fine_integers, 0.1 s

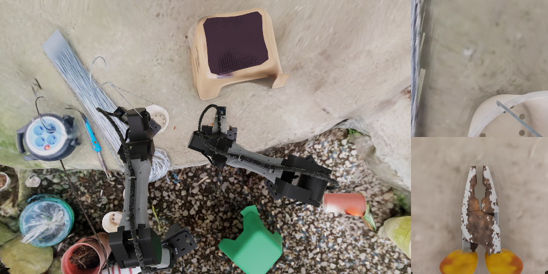R 307 -124 25, 40 -28 -87, -56 -83 1, 84. L 448 102 69, 41 -5 -91, 26 -95 18, 44. Camera 274 -43 982, 3 -2 -100, -50 -86 0
30688,-12428,2532,27706,-8460,7170,8430,44792,10233,6905,29244,4491,6199,4392

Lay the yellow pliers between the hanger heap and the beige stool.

30889,-12812,1629,27759,-8333,7279,8348,45029,10608,5786,29247,4400,6114,4440
